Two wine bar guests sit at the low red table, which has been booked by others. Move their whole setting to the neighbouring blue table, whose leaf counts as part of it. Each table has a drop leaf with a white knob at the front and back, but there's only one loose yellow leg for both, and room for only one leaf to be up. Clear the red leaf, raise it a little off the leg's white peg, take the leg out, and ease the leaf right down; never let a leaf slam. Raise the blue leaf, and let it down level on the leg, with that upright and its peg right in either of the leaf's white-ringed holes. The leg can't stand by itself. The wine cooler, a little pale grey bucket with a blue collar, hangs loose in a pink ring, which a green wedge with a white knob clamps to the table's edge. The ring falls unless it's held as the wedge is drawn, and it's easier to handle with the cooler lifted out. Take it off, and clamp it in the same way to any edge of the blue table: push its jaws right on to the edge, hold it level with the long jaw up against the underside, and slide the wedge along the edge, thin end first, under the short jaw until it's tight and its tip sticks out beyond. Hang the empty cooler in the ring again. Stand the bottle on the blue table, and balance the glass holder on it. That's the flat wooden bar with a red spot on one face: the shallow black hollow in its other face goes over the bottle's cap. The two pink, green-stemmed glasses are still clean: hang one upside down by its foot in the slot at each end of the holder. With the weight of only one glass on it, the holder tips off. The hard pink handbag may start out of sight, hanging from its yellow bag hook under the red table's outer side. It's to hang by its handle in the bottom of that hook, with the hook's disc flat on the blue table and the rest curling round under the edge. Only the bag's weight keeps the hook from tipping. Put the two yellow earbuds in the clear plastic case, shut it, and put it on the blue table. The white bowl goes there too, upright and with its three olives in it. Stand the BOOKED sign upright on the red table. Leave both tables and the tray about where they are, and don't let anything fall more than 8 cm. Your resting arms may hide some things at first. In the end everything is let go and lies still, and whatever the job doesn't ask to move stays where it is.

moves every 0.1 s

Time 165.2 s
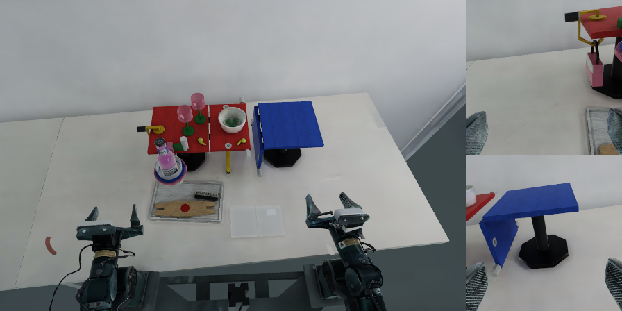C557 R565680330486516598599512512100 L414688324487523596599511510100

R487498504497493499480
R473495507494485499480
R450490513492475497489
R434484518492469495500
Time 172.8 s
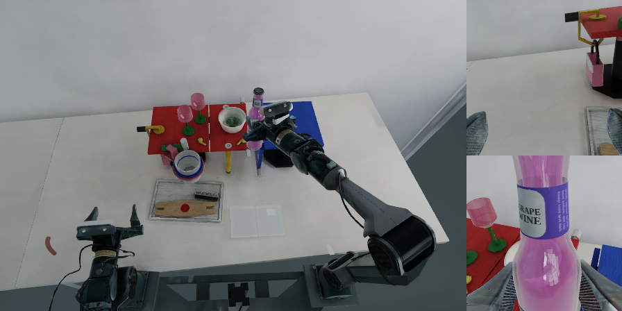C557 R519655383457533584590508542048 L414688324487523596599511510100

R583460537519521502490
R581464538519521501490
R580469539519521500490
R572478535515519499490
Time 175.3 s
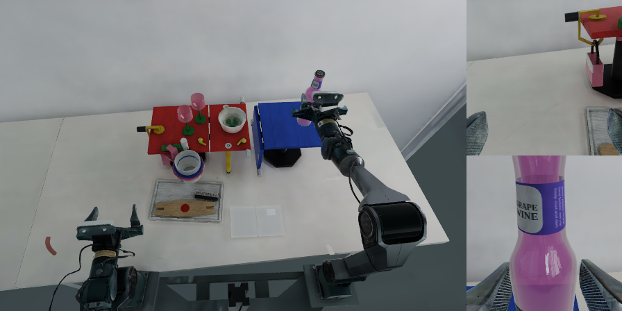C557 R563656404495516599600499505066 L414688324487523596599511510100

R498500500500499500523
R495500499500499501506
R495498491
R496496483
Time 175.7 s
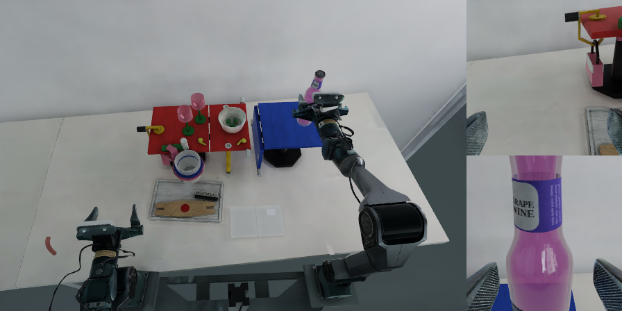C557 R563656403495516599600499505080 L414688324487523596599511510100

R498493476
R497489472
R497491475
R496494479
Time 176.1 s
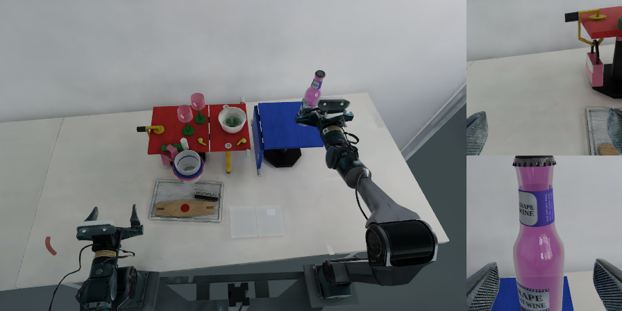C557 R564653396496514599600499504080 L414688324487523596599511510100

R496498487
R496500493
R496501496
R496501497
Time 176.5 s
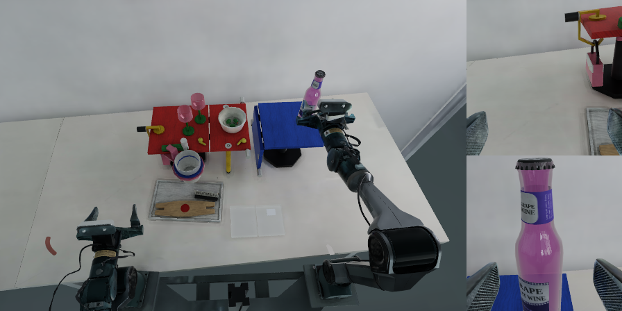C557 R564652394496514599600499504080 L414688324487523596599511510100

R496501497
R496501497
R496501498
R498501499
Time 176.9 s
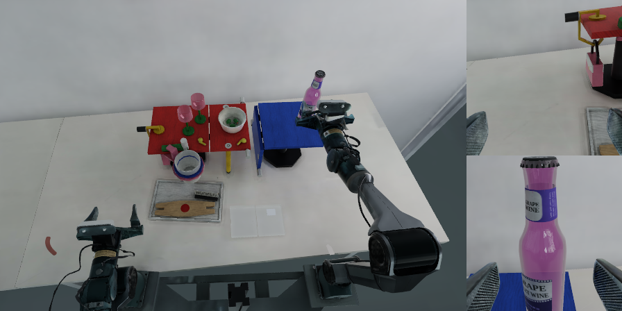C557 R563652393495515599600499505080 L414688324487523596599511510100

hold
hold
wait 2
R491503493497497503520
R481507486493494505520
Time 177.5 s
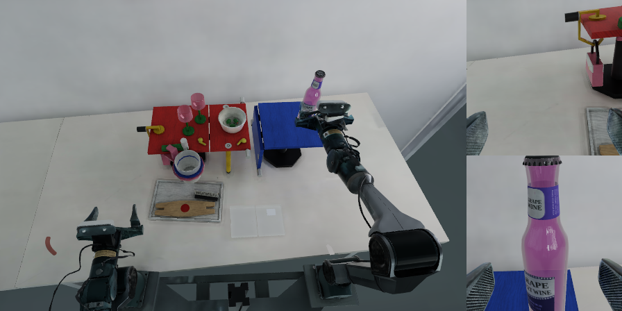C557 R562653392493517598600501507093 L414688324487523596599511510100

R461513481488489507511
R447517479484485508500
R434520487483484505500
R427519497483484502500
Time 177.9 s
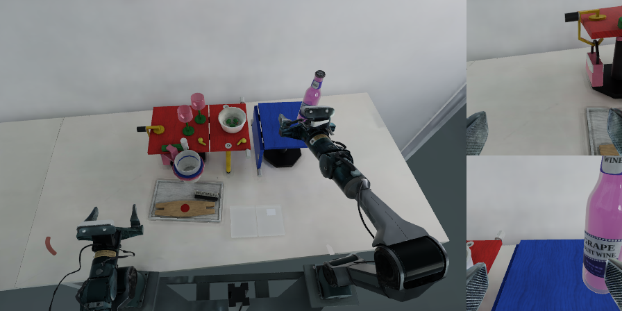C557 R544658385476532592597511521099 L414688324487523596599511510100

R426516505486485499500
R448513507491492498500
R448515508492495496500
R444515510494497495500
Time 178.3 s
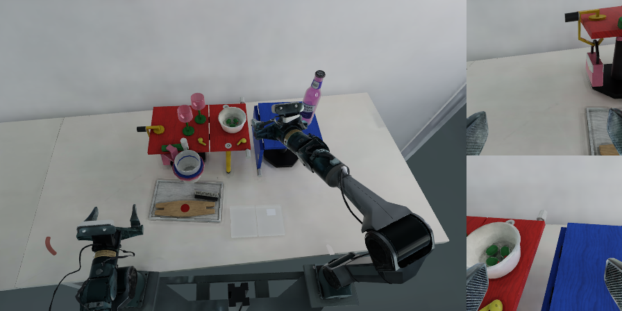C557 R524663386467544584594512532099 L414688324487523596599511510100

R436516511495498494500
R444519512497499492500
R454520513499500492500
R468519513500501492500
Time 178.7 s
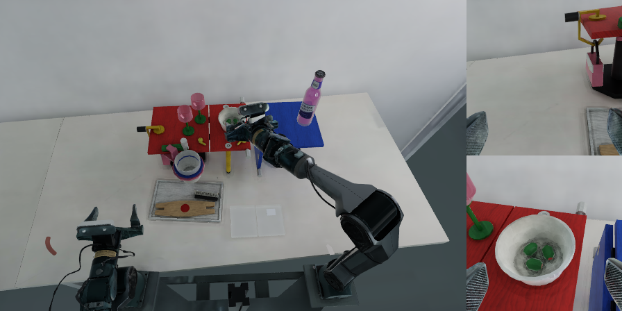C557 R505669388468549581594505534099 L414688324487523596599511510100

R478516512501502494500
R488509509501502496500
R495503506
R499500504
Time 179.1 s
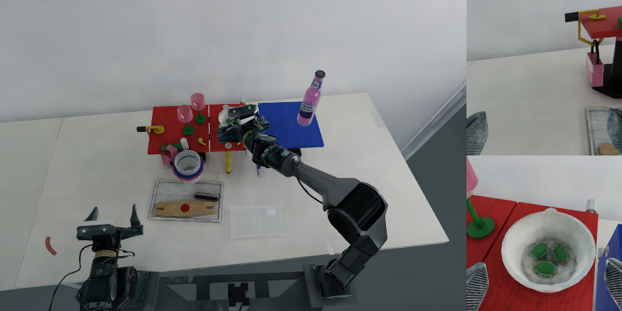C557 R501673390471550581594501533099 L414688324487523596599511510100

R500499503
R499500503
R499500503
R500500503
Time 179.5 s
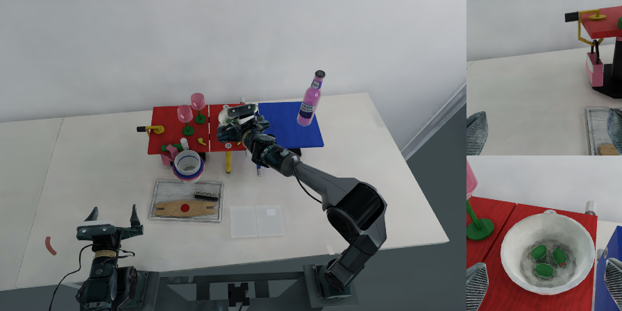C557 R501672391471550582594501533099 L414688324487523596599511510100

hold
hold
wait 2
R498504508
R496508516
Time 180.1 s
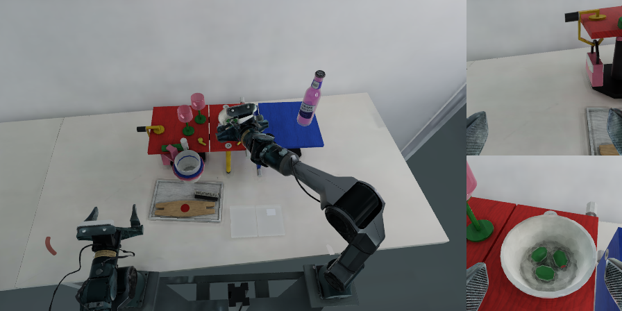C557 R500673392472550582594500533099 L414688324487523596599511510100

R495510520
R496511521501500501500
R496508518
R495506515
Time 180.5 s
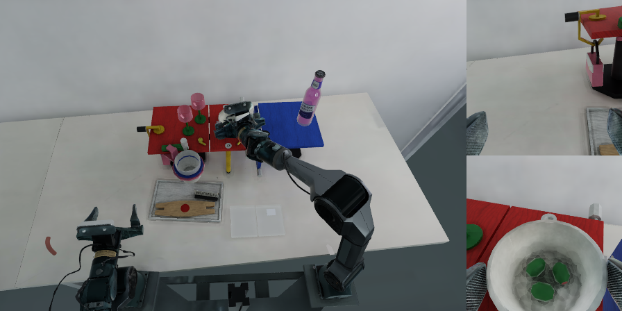C557 R499677398473550582595499532099 L414688324487523596599511510100

R496502510
R498500505
R499498502
R499498501
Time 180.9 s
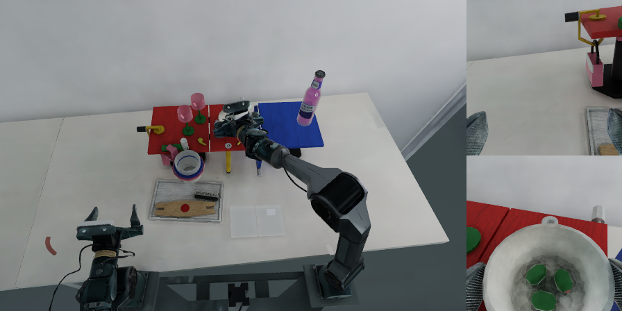C557 R498678400472549582595499532099 L414688324487523596599511510100

R499498501
hold
hold
hold
R500499501500500500482
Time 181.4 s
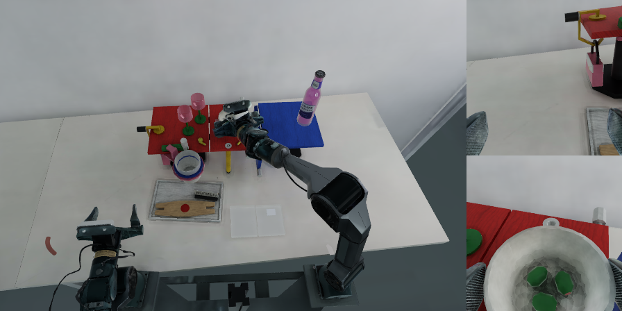C557 R498678400471549582594500533099 L414688324487523596599511510100

R500500500500500500482
R500500500500500500490
R500500500500501500490
R500500500500500500490
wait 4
R500492500
R500484499
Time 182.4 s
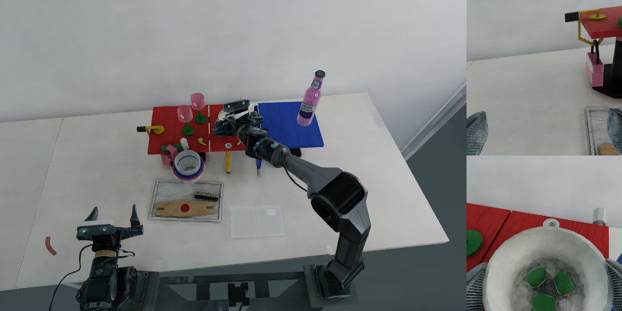C557 R498677400471549582594501533092 L414688324487523596599511510100

R515475505500506500490
R530468510501513501490
R554470517501523501490
R571476521501531501490
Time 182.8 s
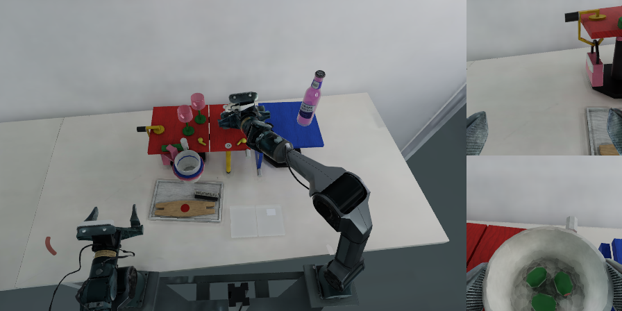C557 R507672404484551585598501518092 L414688324487523596599511510100

R579482522501534501490
R580486521502535500490
R568495518502530500490
R558504515501526500490
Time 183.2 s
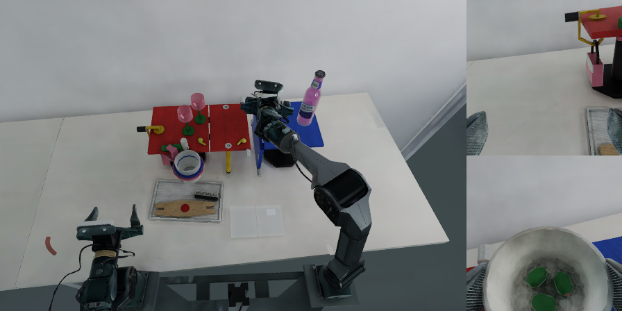C557 R530670411515550585598501482092 L414688324487523596599511510100

R537513509501517500490
R520517505501509499490
R508516502502504499490
R504515501
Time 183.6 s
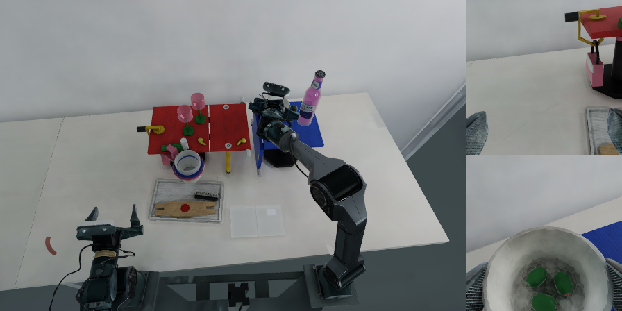C557 R537676413525550583596501471092 L414688324487523596599511510100

R501508501
hold
hold
hold
